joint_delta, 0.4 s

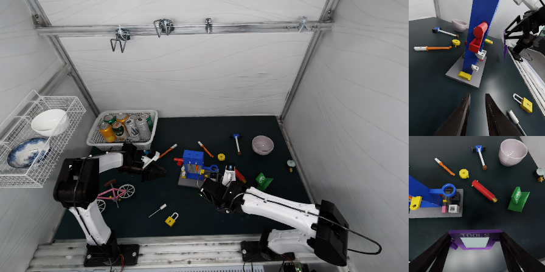R joints 59 69 50 -55 40 65, 210 -161 138, 65 -16 -74, -19 -98 4, 80. L joints -4 109 60 -36 69 68, 315 128 90, -3 -94 -35, -96 -7 27, 24. Camera -138 -58 879, 65 -1 -76, -2 -100 -1

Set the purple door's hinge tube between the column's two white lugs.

R641767620679792602490 L500500500500500500501
